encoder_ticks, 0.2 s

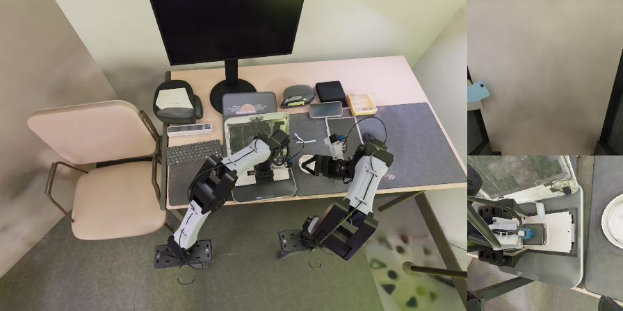R joints -42 73 58 -80 -45 -36, 212 -260 178, 43 56 -70, 2 -79 -61, 92. L joints -51 126 99 -62 -2 38, 272 -97 37, 4 1 -100, -100 -2 -4, 76. Camera -113 38 968, 46 -3 -89, -11 -99 -2
1571,2874,2709,1139,1534,1637,92,1468,3481,3178,1340,2025,2481,76

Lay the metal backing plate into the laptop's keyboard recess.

1571,2874,2709,1138,1534,1637,92,1468,3501,3182,1334,2026,2481,70
